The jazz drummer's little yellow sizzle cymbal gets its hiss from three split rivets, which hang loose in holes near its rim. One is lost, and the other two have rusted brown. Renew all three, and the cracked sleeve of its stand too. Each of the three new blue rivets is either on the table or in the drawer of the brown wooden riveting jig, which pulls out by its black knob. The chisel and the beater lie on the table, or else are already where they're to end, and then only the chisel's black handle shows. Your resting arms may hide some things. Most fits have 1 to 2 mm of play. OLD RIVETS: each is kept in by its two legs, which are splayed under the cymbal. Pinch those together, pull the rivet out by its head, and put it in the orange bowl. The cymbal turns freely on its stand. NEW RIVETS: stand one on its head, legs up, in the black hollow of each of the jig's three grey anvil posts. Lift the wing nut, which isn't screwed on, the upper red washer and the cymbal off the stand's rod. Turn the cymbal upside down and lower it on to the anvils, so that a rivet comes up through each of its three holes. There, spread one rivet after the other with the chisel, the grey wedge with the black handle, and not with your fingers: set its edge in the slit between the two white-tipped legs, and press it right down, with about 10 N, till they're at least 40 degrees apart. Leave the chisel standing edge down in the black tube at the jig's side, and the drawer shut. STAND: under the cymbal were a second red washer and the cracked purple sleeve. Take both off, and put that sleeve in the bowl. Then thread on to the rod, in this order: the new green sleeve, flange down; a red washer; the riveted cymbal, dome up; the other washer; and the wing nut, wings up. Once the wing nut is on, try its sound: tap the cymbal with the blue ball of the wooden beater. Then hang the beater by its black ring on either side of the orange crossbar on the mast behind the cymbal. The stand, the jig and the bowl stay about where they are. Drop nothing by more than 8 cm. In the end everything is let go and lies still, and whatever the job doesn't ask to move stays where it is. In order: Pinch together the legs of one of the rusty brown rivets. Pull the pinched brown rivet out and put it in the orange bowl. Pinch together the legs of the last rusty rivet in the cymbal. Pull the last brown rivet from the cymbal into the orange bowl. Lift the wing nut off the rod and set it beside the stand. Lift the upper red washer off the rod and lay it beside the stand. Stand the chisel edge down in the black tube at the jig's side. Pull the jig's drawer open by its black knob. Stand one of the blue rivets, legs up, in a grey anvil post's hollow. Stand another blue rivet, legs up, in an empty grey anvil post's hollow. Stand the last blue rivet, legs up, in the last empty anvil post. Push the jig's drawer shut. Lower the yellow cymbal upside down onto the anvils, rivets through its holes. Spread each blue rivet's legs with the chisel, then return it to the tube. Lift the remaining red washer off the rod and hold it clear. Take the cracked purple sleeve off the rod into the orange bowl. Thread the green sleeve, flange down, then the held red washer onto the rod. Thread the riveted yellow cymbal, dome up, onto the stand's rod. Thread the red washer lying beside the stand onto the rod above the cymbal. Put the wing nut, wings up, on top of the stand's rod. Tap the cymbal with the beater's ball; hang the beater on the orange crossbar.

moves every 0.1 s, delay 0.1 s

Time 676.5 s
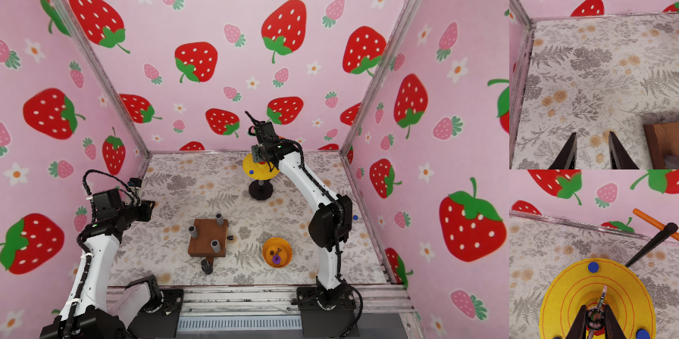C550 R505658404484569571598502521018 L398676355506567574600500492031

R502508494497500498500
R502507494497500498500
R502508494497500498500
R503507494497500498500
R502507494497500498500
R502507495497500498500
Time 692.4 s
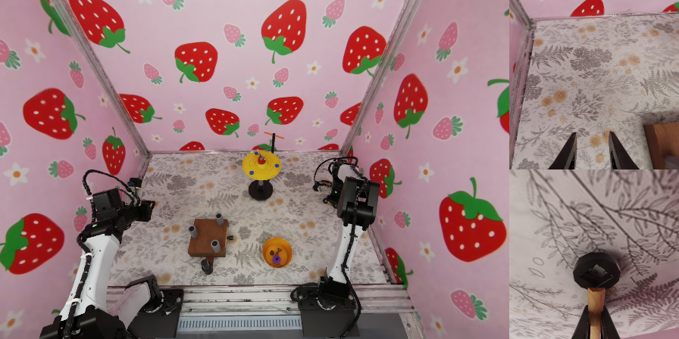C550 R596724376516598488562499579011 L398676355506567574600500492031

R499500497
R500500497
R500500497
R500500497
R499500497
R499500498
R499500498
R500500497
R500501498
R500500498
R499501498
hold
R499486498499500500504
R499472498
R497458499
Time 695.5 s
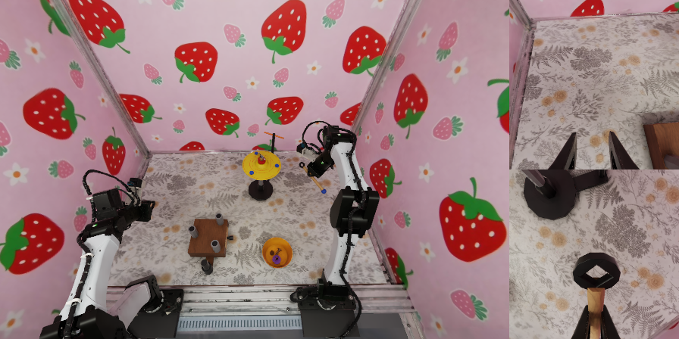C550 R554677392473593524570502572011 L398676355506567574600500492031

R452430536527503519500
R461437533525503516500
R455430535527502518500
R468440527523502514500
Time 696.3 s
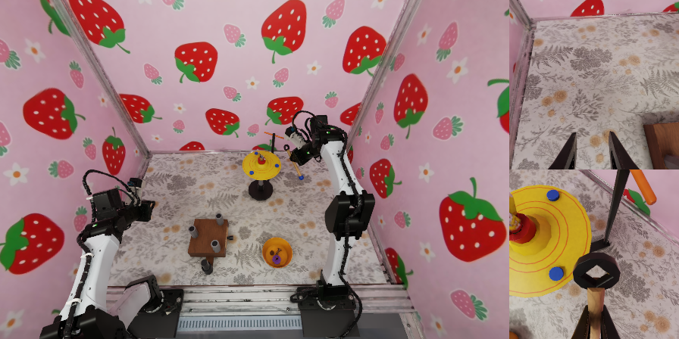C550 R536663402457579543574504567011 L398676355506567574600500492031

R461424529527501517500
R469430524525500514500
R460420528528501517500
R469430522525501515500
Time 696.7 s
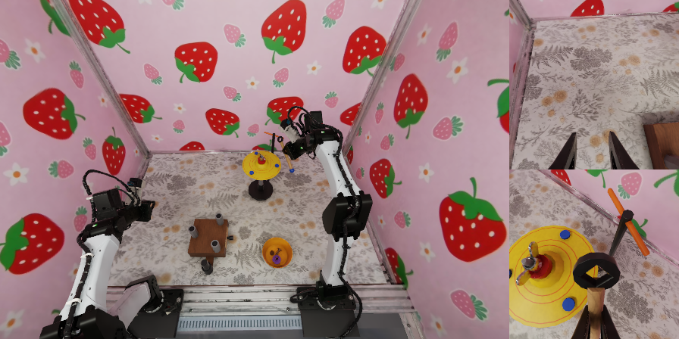C550 R529657407453572551576504565011 L398676355506567574600500492031

R462423525528501518500
R472431520525501515500
R465425523528501518500
R472433517524501515500
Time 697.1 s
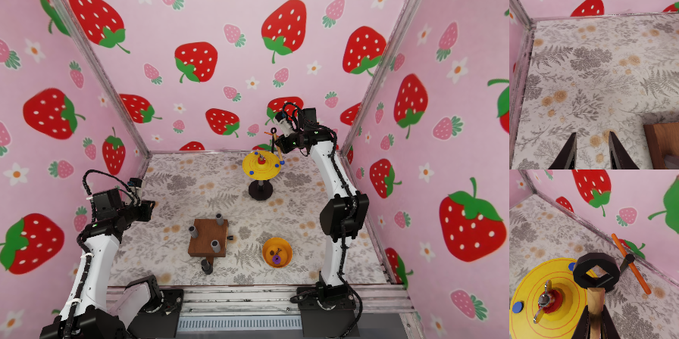C550 R520649412447560560577504563011 L398676355506567574600500492031

R478446513521500512500
R486458509518500509500
R492465508517500507500
R492465507517500506500
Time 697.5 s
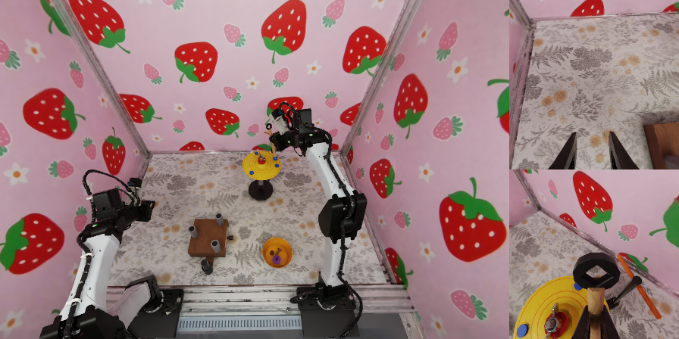C550 R516650414445555563578506563011 L398676355506567574600500492031

R492460507518499506500
R492461506517499506500
R491464506516499506500
R491467506515499505500
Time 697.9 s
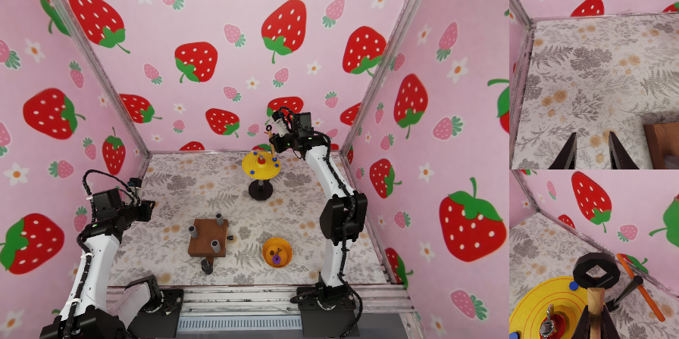C550 R516650415445552565578505562011 L398676355506567574600500492031

R491467505514499505500
R491467505513499504500
R492466505512499504500
R493466504512499504500
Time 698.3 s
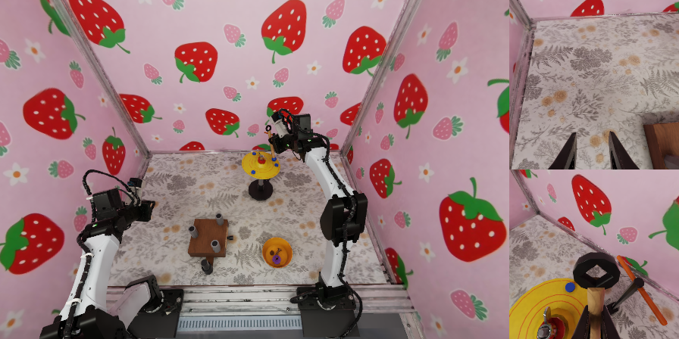C550 R515650415444551566578504562011 L398676355506567574600500492031

R493466504512499504500
R493465504512499504500
R493467504512499504500
R494469503510499504500
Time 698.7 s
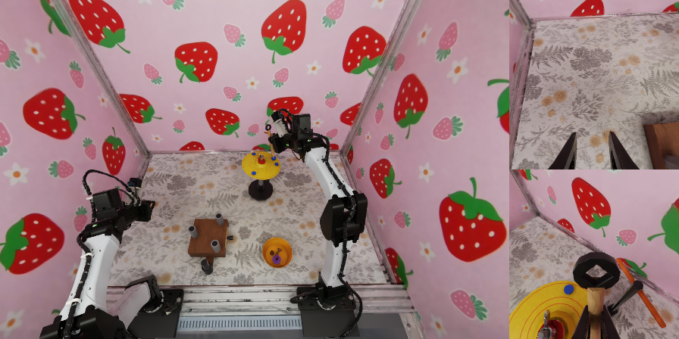C550 R515649416444549567578503563011 L398676355506567574600500492031

R496474502509499503500
R499481502506499502500
R500486502505499502500
R500491501503499501500
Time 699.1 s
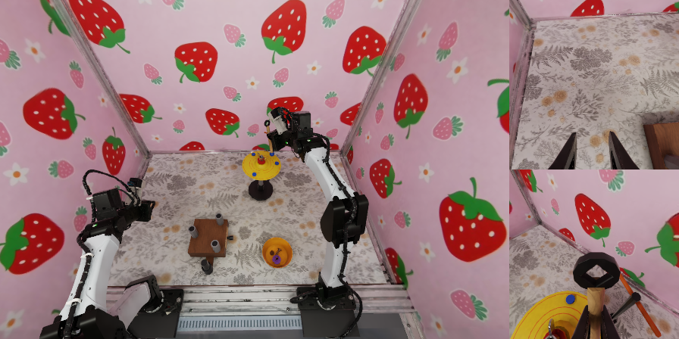C550 R513644416443543570578501563011 L398676355506567574600500492031

R501496500
hold
hold
hold
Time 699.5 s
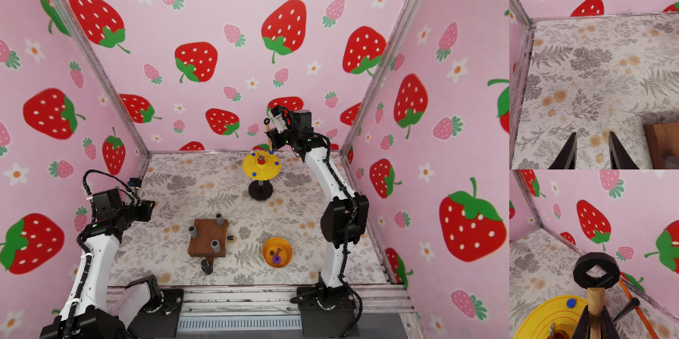C550 R513642416442541570577500564011 L398676355506567574600500492031

hold
R500506502501500500500
R500510503503500500500
R500523502500500500500
R501536499497500499500
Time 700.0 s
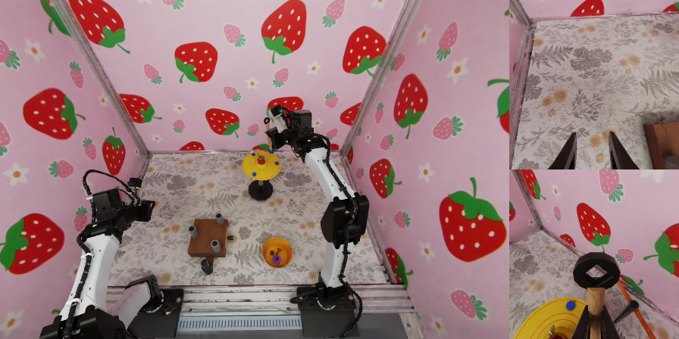C550 R513642416441539571577499564011 L398676355506567574600500492031

R500532500496500498500
R500523500497500499500
R500511501
R502505499496501499500
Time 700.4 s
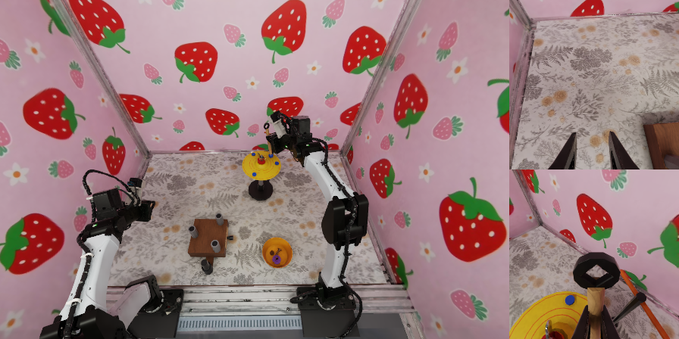C550 R513647416441540570577500564011 L398676355506567574600500492031

R502501495493500498500
R501486497495500498500
R500475501499500499500
R500491503
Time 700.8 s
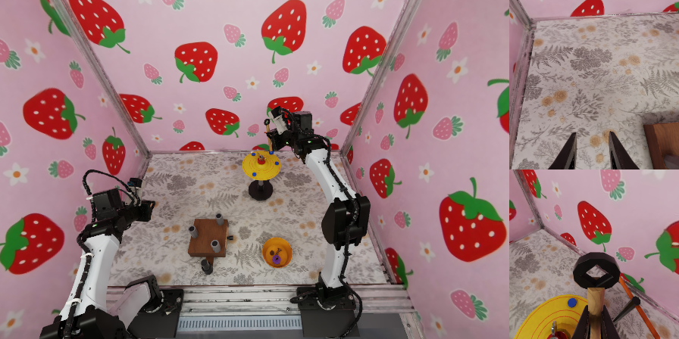C550 R513636415441537572577498564011 L398676355506567574600500492031

R500515504494501498500
R500534505490501497500
R500537505489501497500
R501535506490501497500
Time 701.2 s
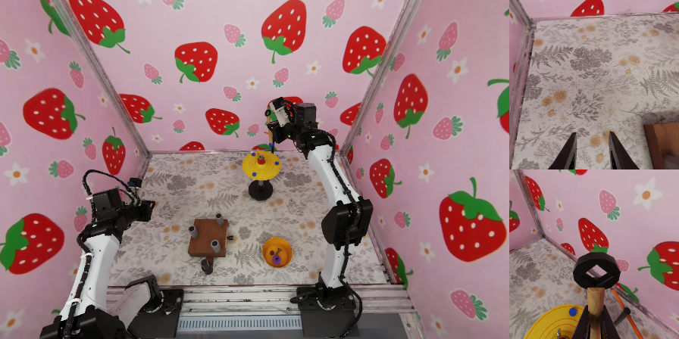C550 R513631415441535573577497564011 L398676355506567574600500492031

R500534507491501497500
R500530507493501498500
R500522505495501498500
R501512502497501499500
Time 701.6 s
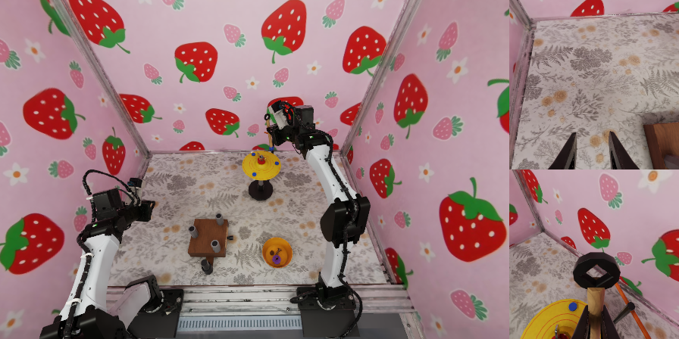C550 R513638416442541570577500564011 L398676355506567574600500492031

R501504501
hold
hold
R500508501501500500500
R499514502502499500500
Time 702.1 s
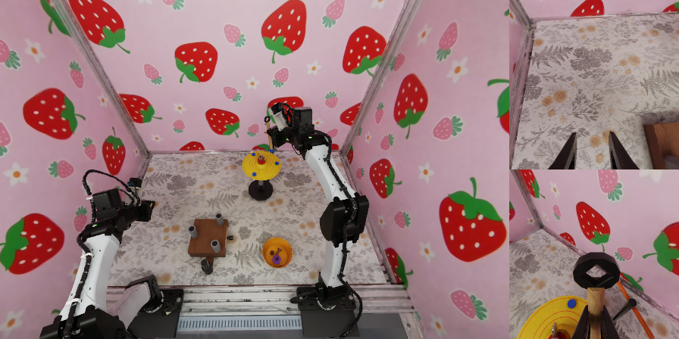C550 R513640416442542570577501563011 L398676355506567574600500492031

R499512502
R500501501505500501500
R499490501507500502500
R500492499506500501500
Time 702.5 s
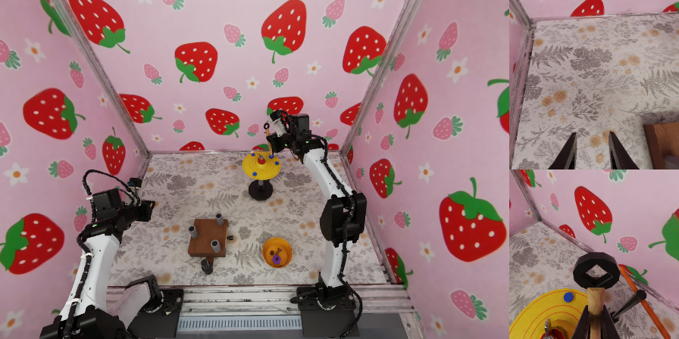C550 R513649417443545568577502563011 L398676355506567574600500492031

R500493497504500501500
R501492496504500501500
R501494495503500501500
R502496495
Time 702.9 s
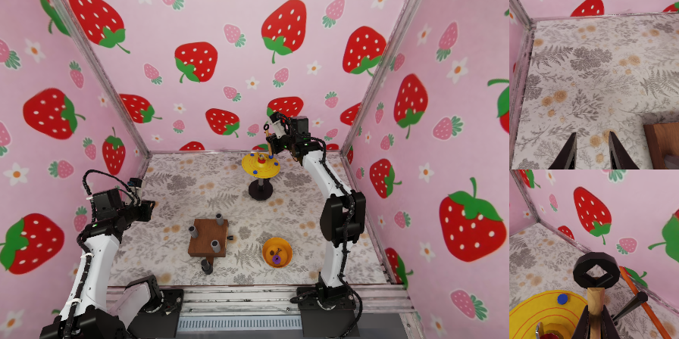C550 R513651418442543569577501563011 L398676355506567574600500492031

R501495495
R501494494
R501494494
R501494494
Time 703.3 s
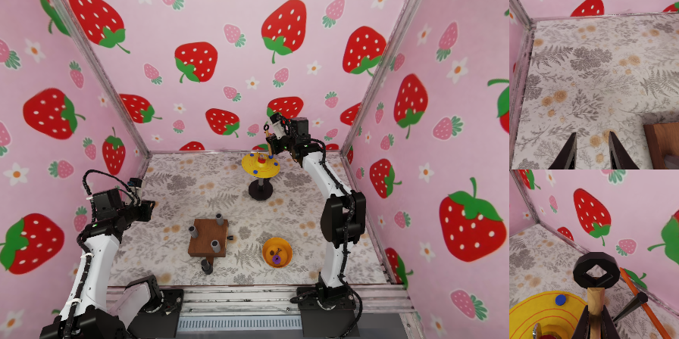C550 R513651418442542570577500563011 L398676355506567574600500492031

R502494494
R501494494
R501494494
R500494495
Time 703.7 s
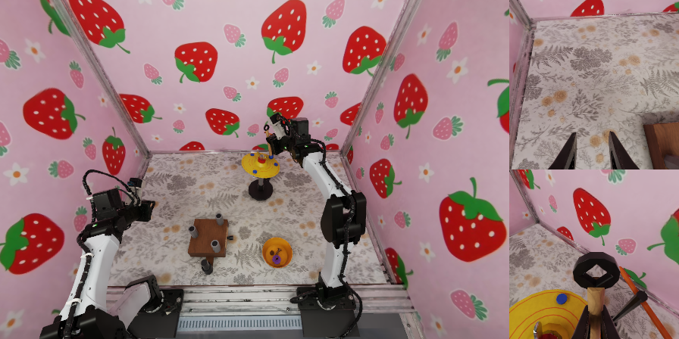C550 R513651417443542570578500563011 L398676355506567574600500492031

R500494496
R500495497
R499497498
R499499499
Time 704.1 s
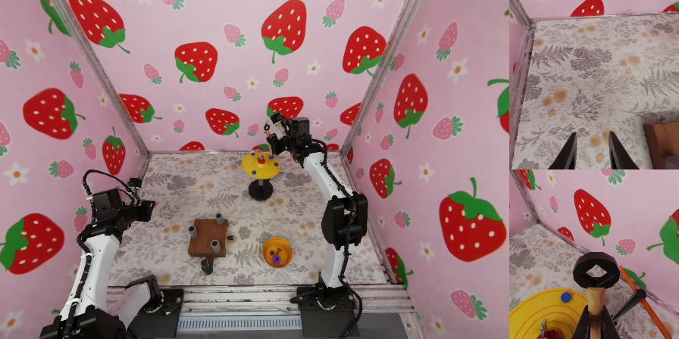C550 R513650416443542570578500563011 L398676355506567574600500492031

hold
hold
R499485500
R499471500
R512465498
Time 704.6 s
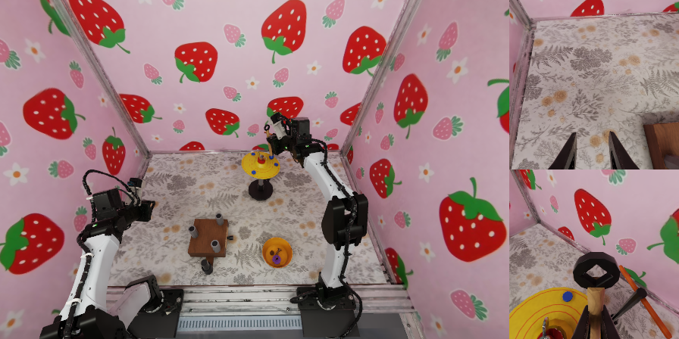C550 R513648416443543570577501563011 L398676355506567574600500492031

R525469498502499501500
R537491497500498500500
R546500495
R540497493503497500500
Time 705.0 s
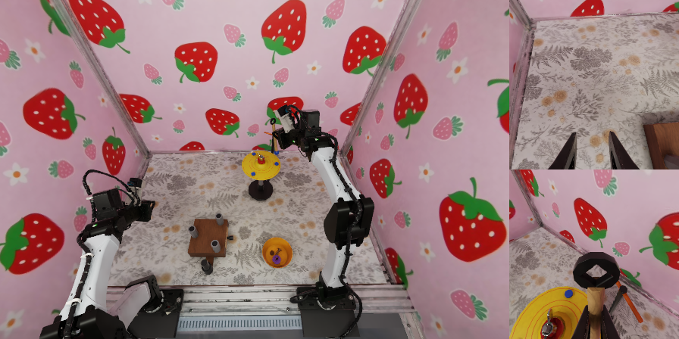C550 R523642415442543570578503563011 L398676355506567574600500492031

R533502491505494501500
R530507494507491503500
R532513497508490503500
R522506502509492502500
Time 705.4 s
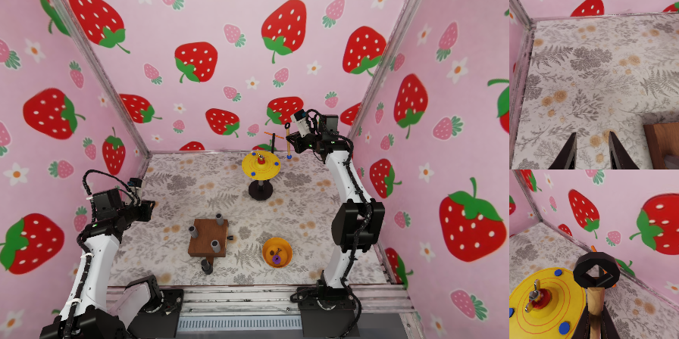C550 R536647412439542567575506565011 L398676355506567574600500492031

R513509507512490503500
R506515512514487505500
R505528515514485506500
R502536522513485507500
